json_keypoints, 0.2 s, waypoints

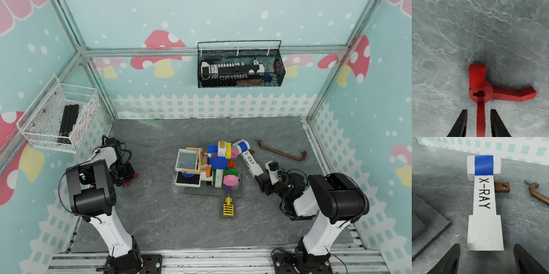R 349 -218 47, 81 45 -37, 48 -88 0, 64. L 324 403 25, 1 2 -100, 56 -83 -1, 30. Camera -121 48 892, 63 -1 -77, -1 -100 0
{"right": {"points": [251.4, -271.9, 91.2, 328.8, -181.4, 46.5, 369.4, -255.2, 46.8]}, "left": {"points": [322.6, 401.0, 145.2, 338.4, 382.6, 25.0, 310.3, 424.0, 25.4]}}

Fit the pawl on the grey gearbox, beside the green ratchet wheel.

{"right": {"points": [251.3, -271.8, 91.0, 328.8, -181.5, 46.3, 369.3, -254.9, 46.7]}, "left": {"points": [324.1, 401.5, 141.8, 340.5, 383.3, 21.7, 312.4, 424.5, 22.0]}}
